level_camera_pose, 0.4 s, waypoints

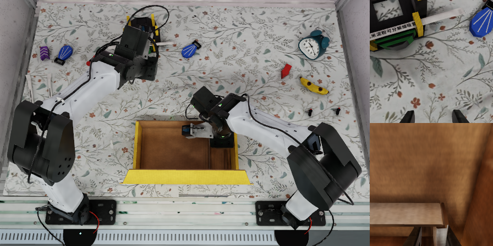R 117 848 231, 6 100 2, 2 -2 100, 26. L -111 777 443, 18 85 50, 97 -7 -24, 36. Camera 867, 1 95 31, 100 -1 0
R529712308506600502502498600026 L472694361518585550597493476036

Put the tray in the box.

R529708308503600505502495600026 L472694361519585549597493476036
